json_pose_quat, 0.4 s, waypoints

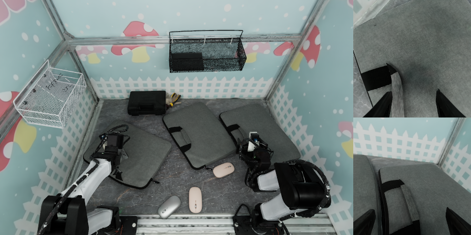R 357 -328 102, 97 -11 -19, -9 -98 15, 92. L 286 339 77, 49 31 -81, 56 -83 2, 60. Camera -124 36 886, 63 0 -78, 0 -100 0
{"right": {"position": [0.357, -0.328, 0.102], "rotation": [0.087, 0.771, 0.016, 0.630], "gripper": 0.092}, "left": {"position": [0.286, 0.339, 0.077], "rotation": [0.079, -0.911, -0.279, -0.294], "gripper": 0.060}}

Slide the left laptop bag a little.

{"left": {"position": [0.259, 0.341, 0.075], "rotation": [0.073, -0.921, -0.322, -0.208], "gripper": 0.052}}
